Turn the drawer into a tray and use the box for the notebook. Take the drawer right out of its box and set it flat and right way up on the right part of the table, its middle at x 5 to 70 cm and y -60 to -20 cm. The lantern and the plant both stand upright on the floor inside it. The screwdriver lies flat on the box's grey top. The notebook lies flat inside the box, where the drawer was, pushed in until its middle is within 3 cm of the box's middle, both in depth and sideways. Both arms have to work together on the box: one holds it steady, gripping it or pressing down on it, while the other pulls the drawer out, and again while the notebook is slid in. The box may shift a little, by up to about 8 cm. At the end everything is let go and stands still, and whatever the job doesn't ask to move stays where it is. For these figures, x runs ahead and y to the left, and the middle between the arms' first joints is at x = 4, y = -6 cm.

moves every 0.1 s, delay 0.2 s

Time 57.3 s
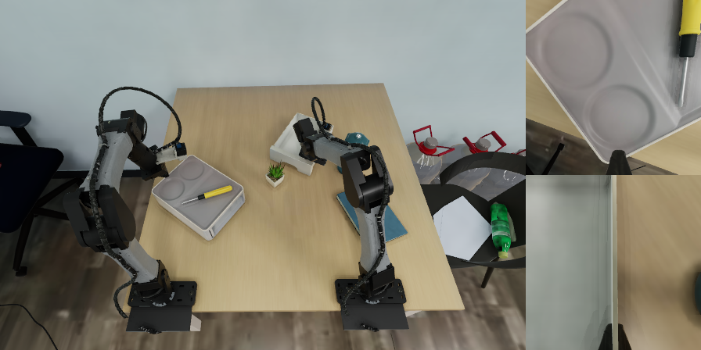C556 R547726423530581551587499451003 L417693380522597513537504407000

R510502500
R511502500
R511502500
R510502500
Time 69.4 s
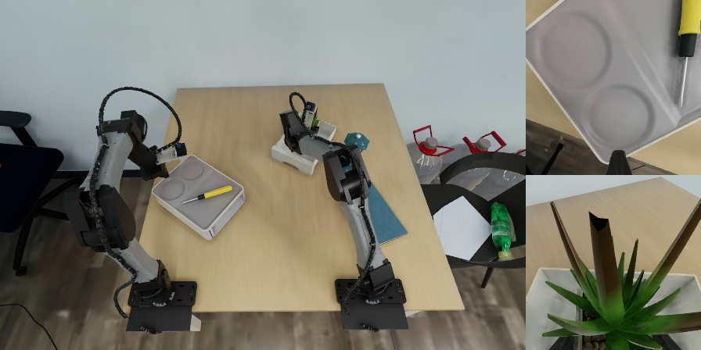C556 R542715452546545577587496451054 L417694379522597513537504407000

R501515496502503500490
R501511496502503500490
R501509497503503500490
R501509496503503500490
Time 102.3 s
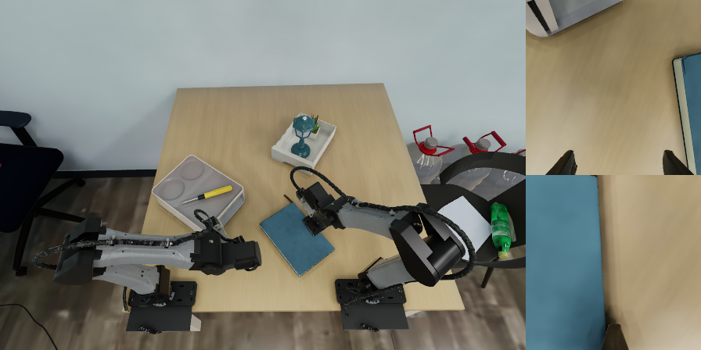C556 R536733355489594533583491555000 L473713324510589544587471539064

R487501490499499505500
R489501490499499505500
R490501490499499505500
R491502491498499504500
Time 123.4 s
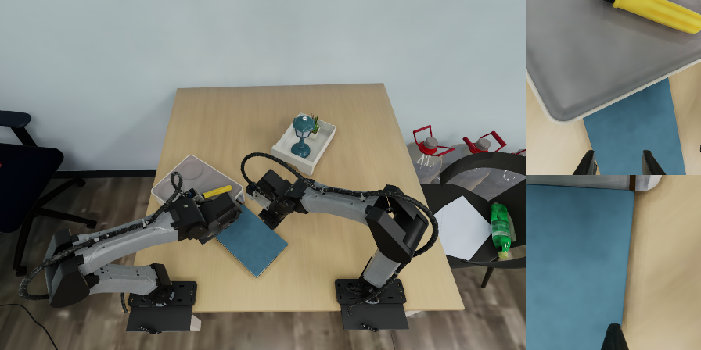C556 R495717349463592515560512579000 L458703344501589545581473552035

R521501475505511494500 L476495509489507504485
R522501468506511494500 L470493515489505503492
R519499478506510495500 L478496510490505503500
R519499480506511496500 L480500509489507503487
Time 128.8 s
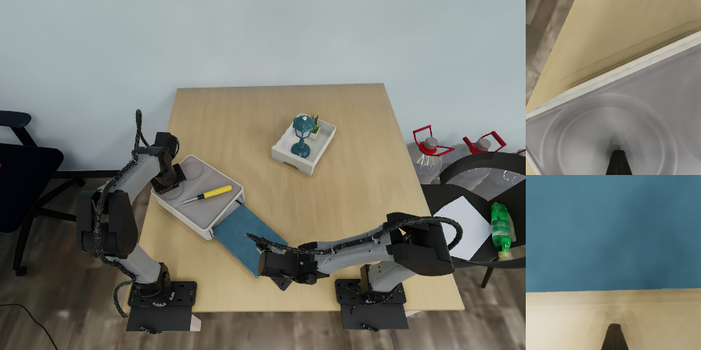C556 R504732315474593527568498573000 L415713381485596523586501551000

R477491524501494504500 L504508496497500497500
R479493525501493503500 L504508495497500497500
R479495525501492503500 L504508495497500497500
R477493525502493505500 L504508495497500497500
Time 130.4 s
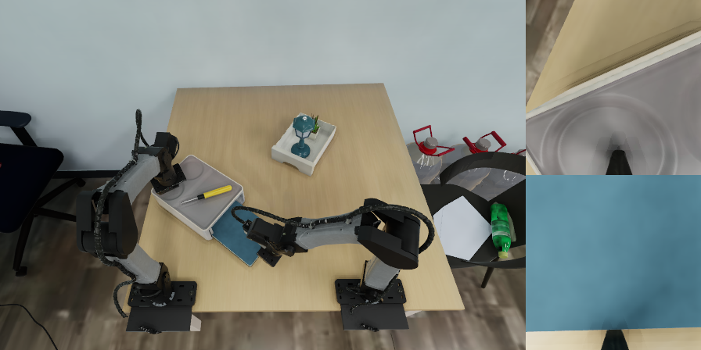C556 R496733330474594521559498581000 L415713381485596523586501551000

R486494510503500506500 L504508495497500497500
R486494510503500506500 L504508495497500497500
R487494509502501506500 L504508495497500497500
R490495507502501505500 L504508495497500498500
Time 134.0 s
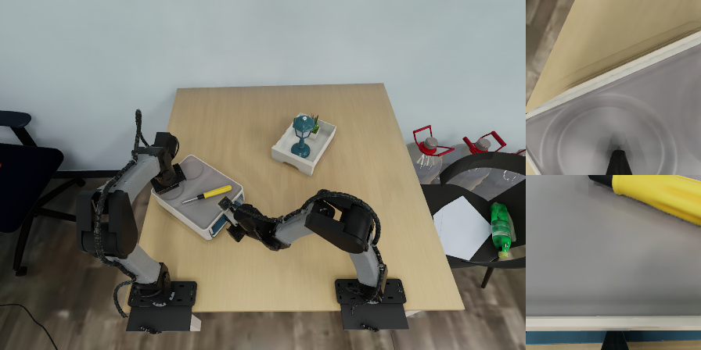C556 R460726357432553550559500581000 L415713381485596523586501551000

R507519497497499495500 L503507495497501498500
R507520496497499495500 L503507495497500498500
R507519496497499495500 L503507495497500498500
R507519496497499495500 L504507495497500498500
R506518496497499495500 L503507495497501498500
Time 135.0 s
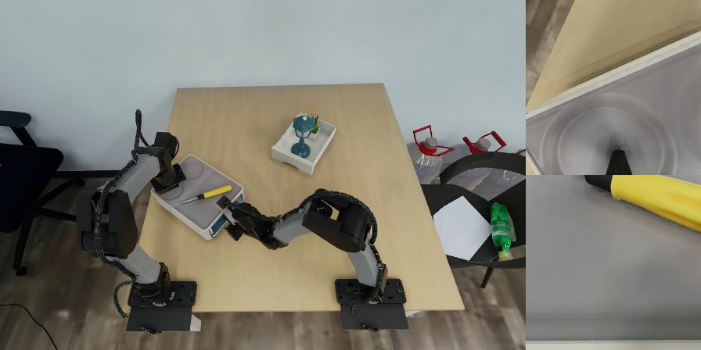C556 R459727358432553550559500581000 L415713381485596523586501551000

R506513497498500496500 L503507495497500498500
R506513497498500496500 L503507495497500498500
R506512497498500496500 L503507495497500498500
R506512497498500496500 L503507495497501498500
R506512497498500496500 L503507495497501498500
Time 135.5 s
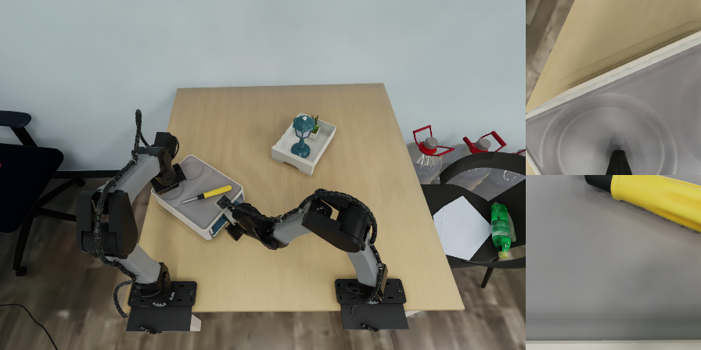C556 R459727358431553550559500581000 L415713381485596523586501551000

R506512497498500496500 L504507495497501498500
R506512497498500496500 L504507495497500498500
R506512497498500496500 L504507495497500498500
R506512497498500496500 L503507495497500498500
R506512497498500496500 L503507495497500498500
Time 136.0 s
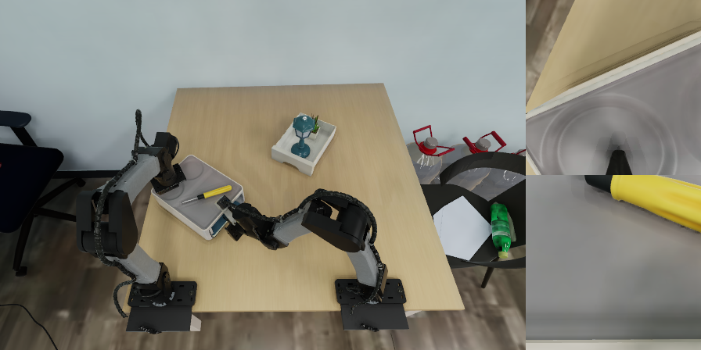C556 R459727358431552550559500581000 L415713381485596523586501551000

R511505494498500495500 L503507495497500498500
R516498490498500495500 L503507495497500498500
R520499488498500495500 L503507495497500498500
R520498487498500496500 L503507495497500498500
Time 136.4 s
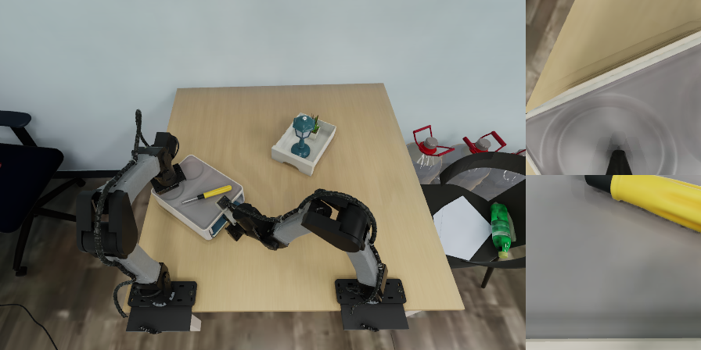C556 R459727358431552550559500581000 L415713381485596523586501551000

R516498489498500497500 L503507495497501498500
R510491492 L503507495497501498500
R500477496502500505500 L504507495497501498500
R502477494502500505500 L504507495497500498500
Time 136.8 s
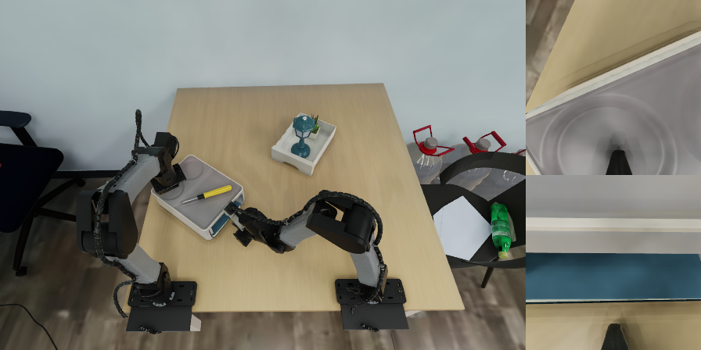C556 R467732355436560548559498581000 L415713381485596523586501551000

R500476495502500506500 L503507495497500498500
R498476496502500506500 L503507495497500498500
R495476497502500506500 L503507495497500498500
R493476498502500506500 L503507495497501498500
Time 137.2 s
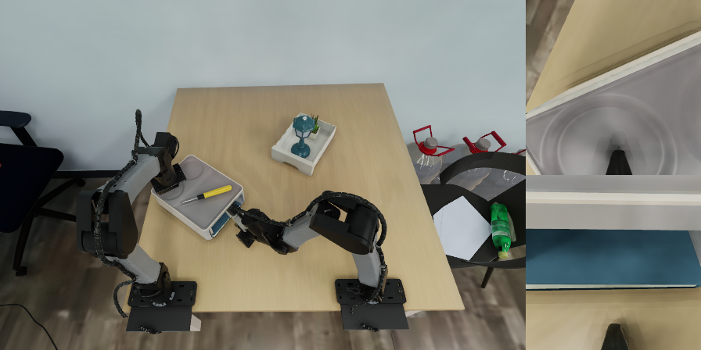C556 R469732353436561548559498581000 L415713381485596523586501551000

R493476498502500506500 L503507495497501498500
R493476498502500506500 L504507495497501498500
R493477499502500506500 L504507495497500498500
R491477501503500507500 L504507495497500498500
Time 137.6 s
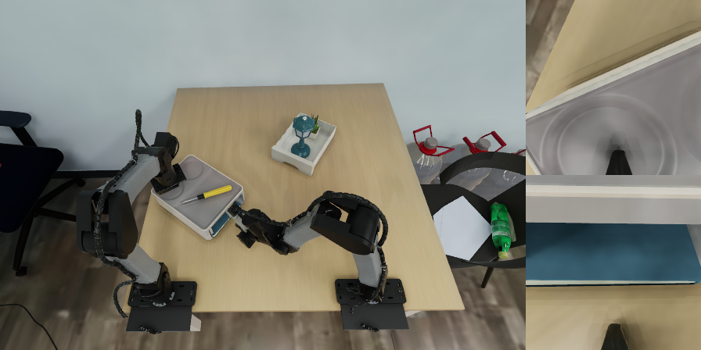C556 R470732353437561547559498581000 L415713381485596523586501551000

R491479504503501507500 L503507495497500498500
R492485504503501506500 L503507495497500498500
R493489504502501505500 L503507495497500498500
R494491503502501504500 L503507495497500498500
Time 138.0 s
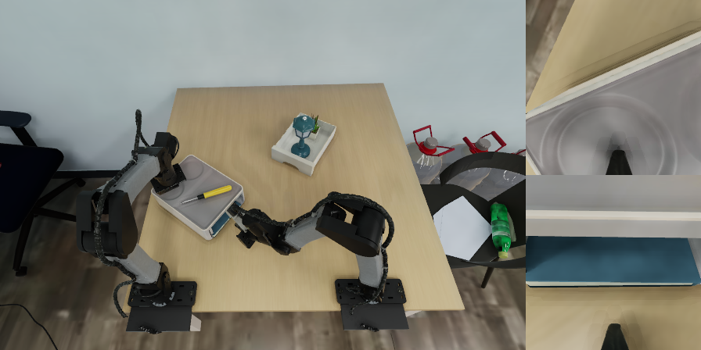C556 R470729352435560547558499581000 L415713381485596523586501551000

R495493503501500503500 L503507495497500498500
R496495502 L503507495497500498500
R497497501 L503507495497501498500
R498498501 L503507495497501498500
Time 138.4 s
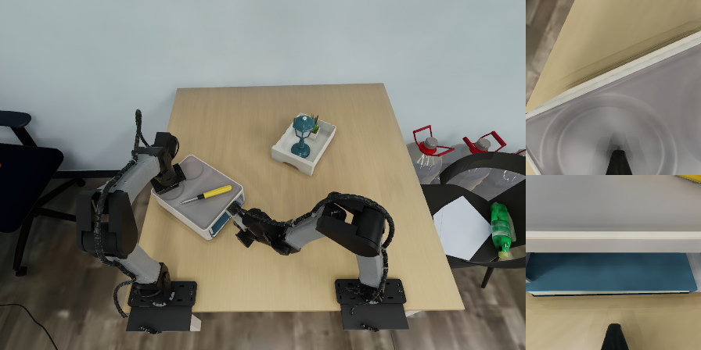C556 R469728352434557548559499581000 L415713381485596523586501551000

R498498501 L503507495497501498500
R499499501 L504507495497500498500
L504507495497500498500
L504507495497500498500
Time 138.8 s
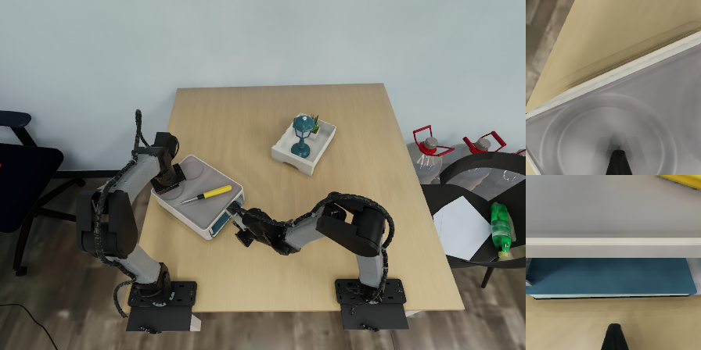C556 R468727353433557549559500581000 L415713381485596523586501551000

L503507495497500498500
R497506499 L503507495497500498500
R495511497 L503507495497500498500
R494513497 L503507495497500498500
R495517497 L503507495497500498500
R493518500 L503507495497500498500
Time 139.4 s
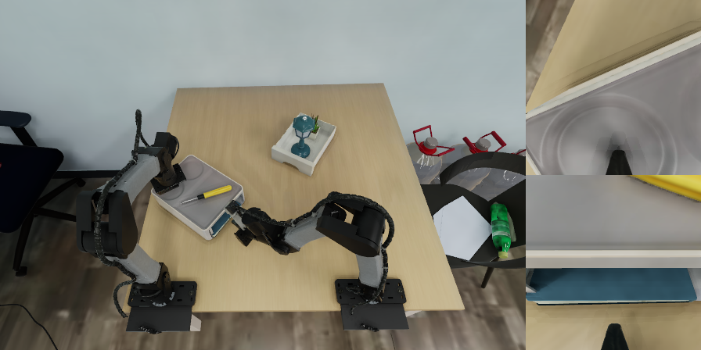C556 R467726353432555549559500581000 L415713381485596523586501551000

R491516503499501497500 L503507495497501498500
R492513504 L503507495497501498500
R494514504499501497500 L503507495497500498500
R498518503499501495500 L504507495497500498500
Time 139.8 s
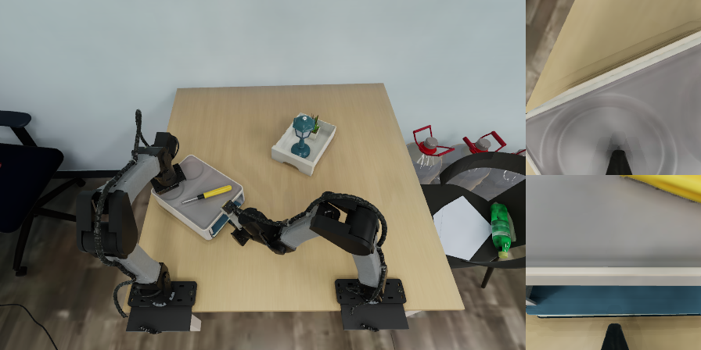C556 R463726354431554549558500581000 L415713381485596523586501551000

R498520503498501495500 L504507495497500498500
R499520503498501494500 L503507495497501498500
R500521504498501494500 L503507495497500498500
R500522504498501494500 L503507495497500498500
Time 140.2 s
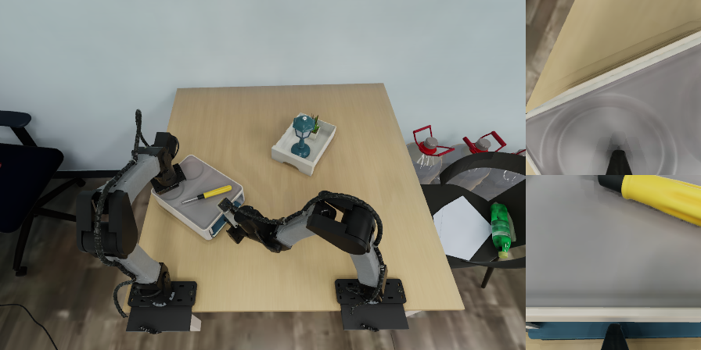C556 R460725355430552549558501581000 L415713381485596523586501551000

R502523502498501493500 L504507495497500498500
R505523500498500493500 L503507495497501498500
R507522499498500493500 L503507495497500498500
R507522499498500493500 L503507495497500498500
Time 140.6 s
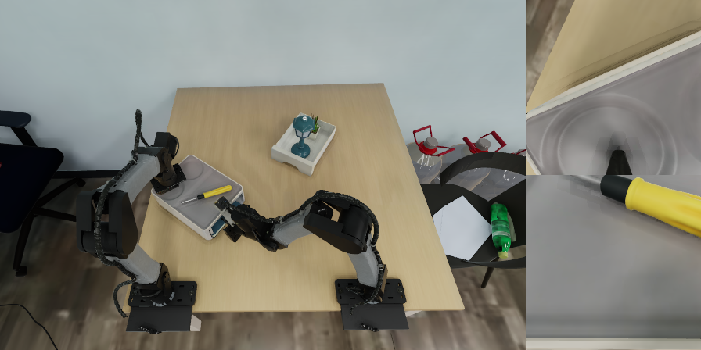C556 R458725356430552550558501581000 L415713381485596523586501551000

R507522499498500494500 L504507495497500498500
R507522499498500494500 L503507495497501498500
R506519499498500495500 L503507495497500498500
R505515499498500495500 L503507495497500498500
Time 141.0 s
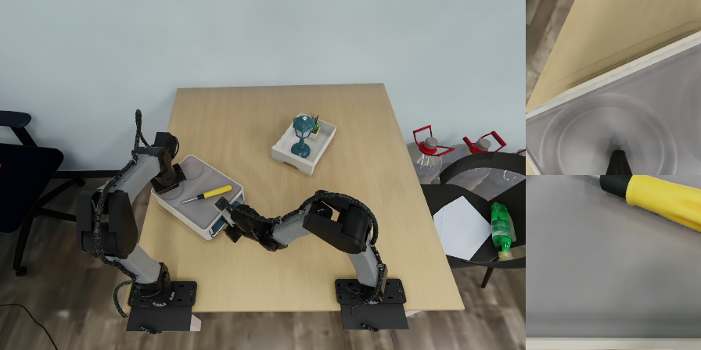C556 R458726356431553549558501581000 L415713381485596523586501551000

R505515499498500495500 L504507495497500498500
R506514499498500495500 L503507495497501498500
R506514499498500495500 L503507495497500498500
R506514499499500495500 L503507495497500498500
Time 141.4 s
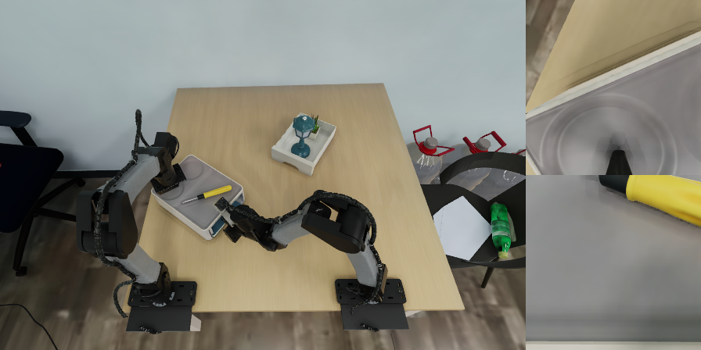C556 R458726357431553549558501581000 L415713381485596523586501551000

R506514499499500496500 L504507495497500498500
R506514499499500496500 L503507495497501498500
R506513498498500496500 L503507495497500498500
R507513498498500495500 L503507495497500498500
R507513498498500495500 L504507495497500498500
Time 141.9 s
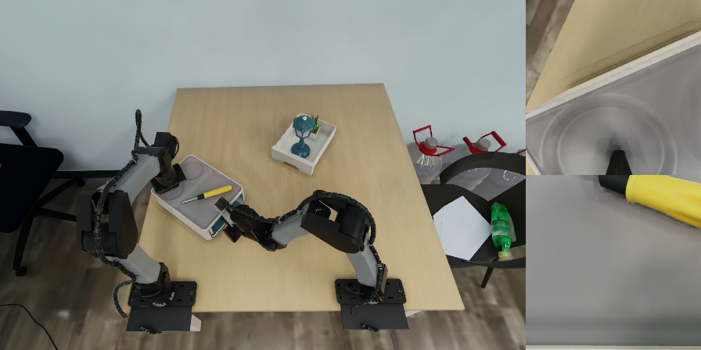C556 R458727357431552549558501581000 L415713381485596523586501551000

R509506496498500495500 L503507495497501498500
R511498495498500495500 L503507495497500498500
R520497489498500496500 L503507495497500498500
R528496483498500496500 L504507495497500498500
R536495478499500496514 L503505495497501498500
R537493476499500498506 L503504495497500498500
R525459480502501504540 L503492495497500498500
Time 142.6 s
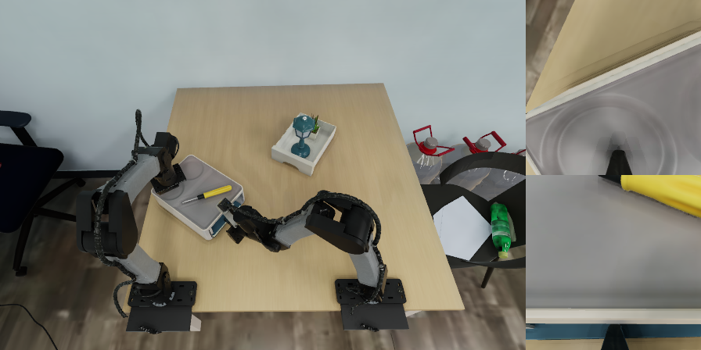C556 R463729354433557548558500581002 L415713381485596523586501551000

R518433481503501507536 L504480495497500498500
R510417486504501510540 L503461496497501498540
R503430493504502511540 L501462498499500499540
R505438494503502509534 L498451501501500501525
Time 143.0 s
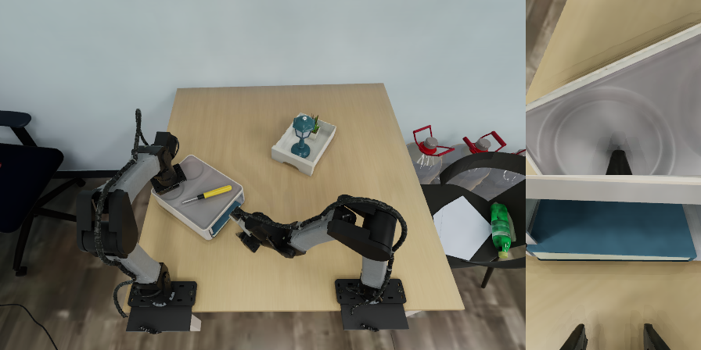C556 R474726347438564546558497582048 L416712380488597520586501551008

R502457495502502506521 L498456496500500501540
R497457496503501508509 L497456496500500502540
R491456499504501512500 L497463496501500502525
R489458500504501513500 L496470495500499502506
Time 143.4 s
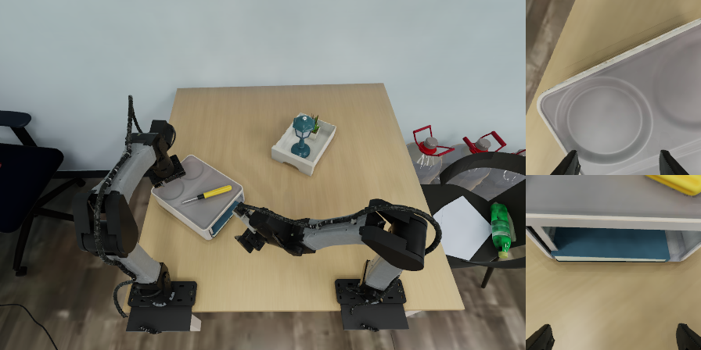C556 R479717345440565546558496581091 L417701381490598519586499550069

R488457501504501514500 L496474495
R487456501505501514500 L496475497
R486455501505501515500 L496477498502500502500
R486454502505501515500 L496479499502500502500
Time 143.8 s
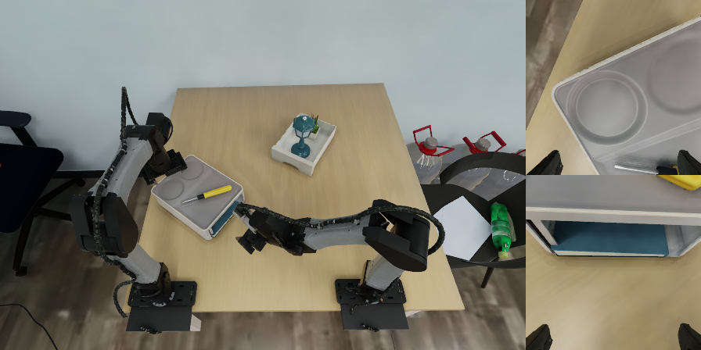C556 R480717344441567545558496581093 L417695380490598518586500550084

R485454502505501515500 L496479500502499502509
R486458502505501514500 L496478500503499503509
R489470502504501511500 L496479500503499503505
R494485502502501506500 L496482500503500503500
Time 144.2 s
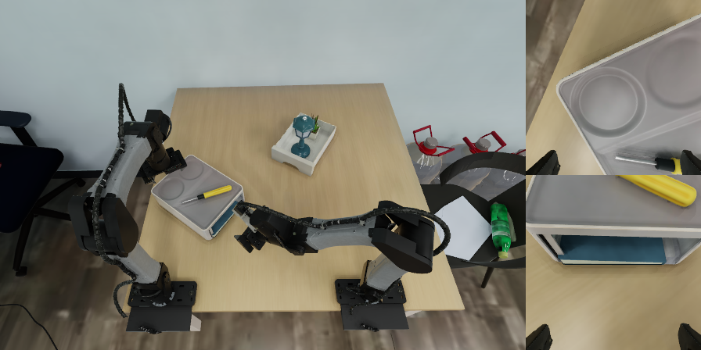C556 R478712344438563547558497581093 L417693380490598517586500550091

R498495501 L495483500503499503500
L495485501503499503500
L495485501503499503500
L495485502503499503500
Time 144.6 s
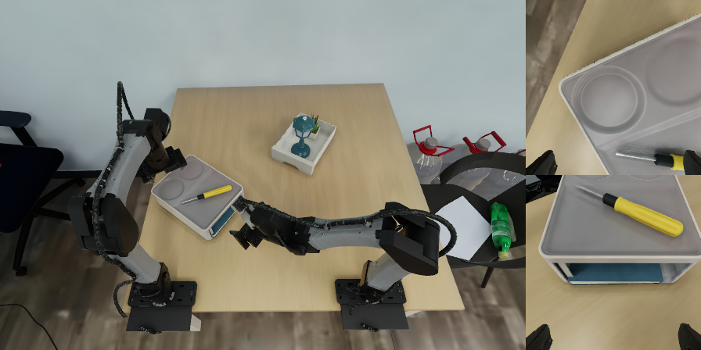C556 R476706345434557549559499581093 L417691379490598517586500550093

L495485502504499503500
L496488502503500503500
L496492500502500502500
L497494499
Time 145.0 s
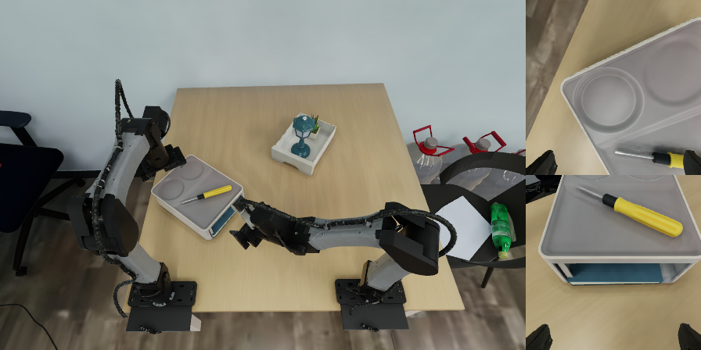C556 R476706345434557549559499581093 L417689380490598518586500550093

L498495499
L499496499
L499496500
L500497500
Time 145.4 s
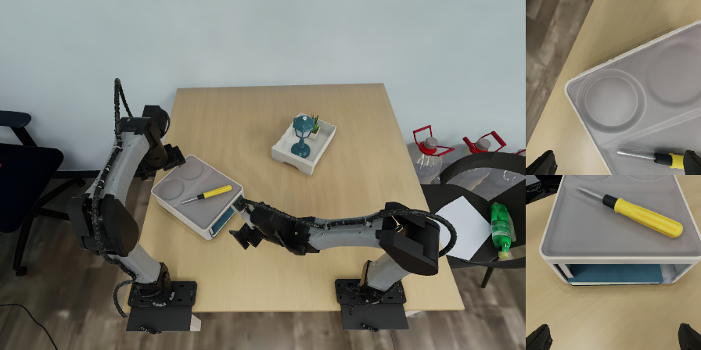C556 R476706345434557549559499581093 L416689380488598518586501551093

L500497500
hold
hold
hold
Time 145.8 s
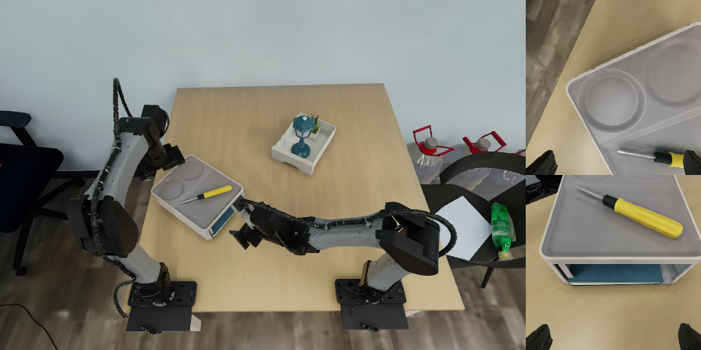C556 R476706345434557549559499581093 L416688380488597519586501551093

hold
hold
hold
hold
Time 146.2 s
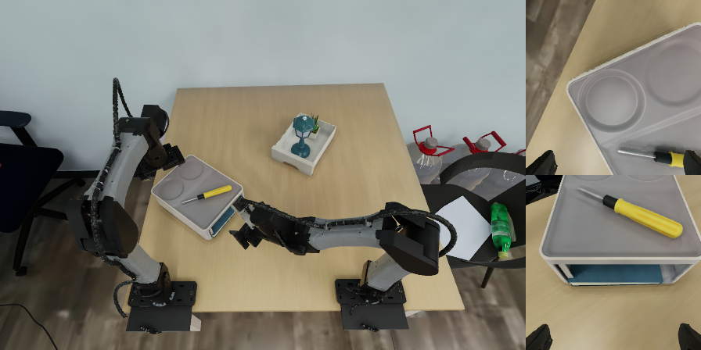C556 R476706345434557549559499581093 L416688380488597520586501550093

hold
hold
hold
hold
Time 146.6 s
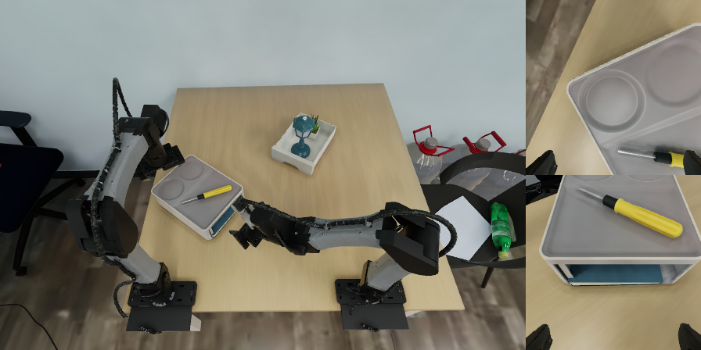C556 R476706345434557549559499581093 L416688380488597520586501550093

hold
hold
hold
hold
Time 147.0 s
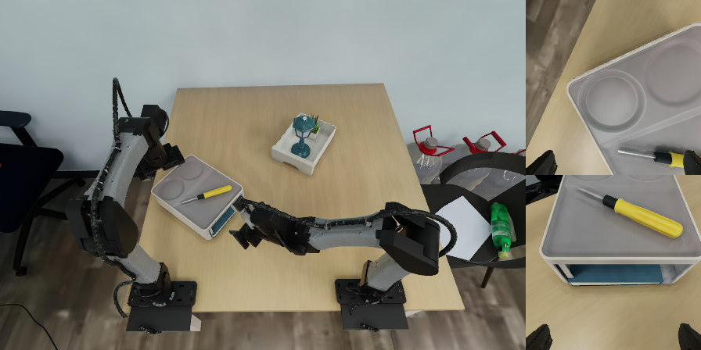C556 R476706345434557549559499581093 L416688380488597520586501550093

done
